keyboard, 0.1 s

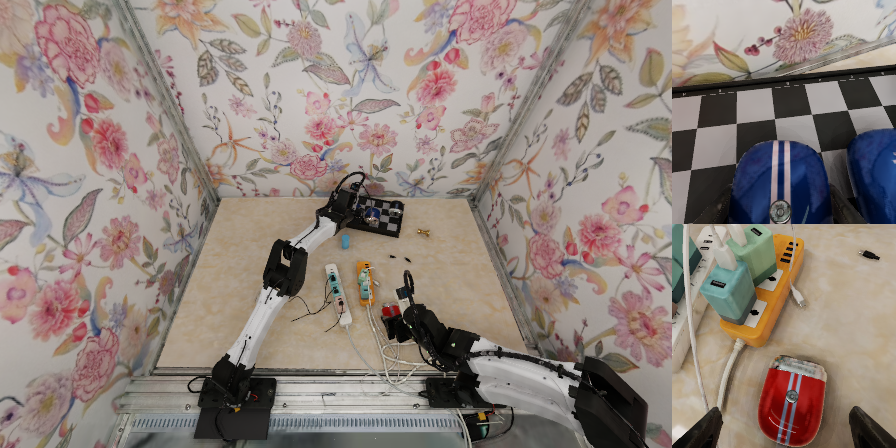R 176 825 337, -33 65 68, 92 6 38, 84. L 63 824 760, 31 60 73, 92 0 -39, 57. Camera 890, -1 77 64, 100 1 0

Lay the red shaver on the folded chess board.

R> a1 f1 w1 x1 L> x8
